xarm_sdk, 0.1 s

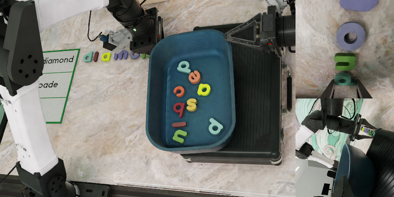R 320 -48 132, -1 100 -4, 24 -3 -97, 0. L 379 150 15, 2 -13 -99, 99 14 0, 31. Camera -121 -205 779, 40 40 -83, 17 -92 -36
right.set_servo_cartesian([320.4, -48.4, 132.1, -92.2, -13.7, 1.3])
right.set_gripper_position(0)
left.set_servo_cartesian([379.1, 149.9, 15.4, -180.0, 7.8, 98.3])
left.set_gripper_position(278)

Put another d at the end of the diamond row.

right.set_servo_cartesian([320.4, -48.5, 132.1, -92.2, -13.8, 1.3])
left.set_servo_cartesian([378.2, 147.8, 13.0, -179.5, 7.7, 98.3])
left.set_gripper_position(245)
